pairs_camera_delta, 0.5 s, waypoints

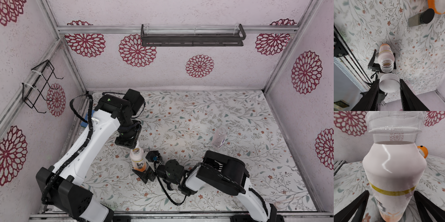R -118 233 865, -89 -26 37, 43 -70 57, 90. L -131 120 737, 6 55 84, 23 -82 52, 38. Camera 878, 0 -64 -77

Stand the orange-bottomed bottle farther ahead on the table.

R: position x=-1 y=-4 z=-3 rotation rx=+0.5 ry=-0.6 rz=+0.5 grip=+1 | L: position x=+0 y=+0 z=+0 rotation rx=+0.1 ry=+0.2 rz=+0.0 grip=-11
